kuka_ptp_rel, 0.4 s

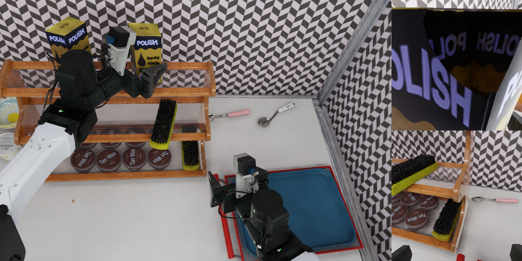R joints 25 71 27 29 9 2, 362 -167 185, 93 25 -27, 27 -96 0, 92. L joints -20 119 106 11 25 0, 570 25 352, 71 -70 -3, -70 -71 2, 92. Camera 9 -3 895, 55 -11 -83, -6 -99 9

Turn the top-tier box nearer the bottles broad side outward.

R: GRIP(92.1)
L: PTP_REL {A1 2.11, A2 -9.77, A3 -13.52, A4 3.71, A5 0.73, A6 0.03}
L: GRIP(93.2)
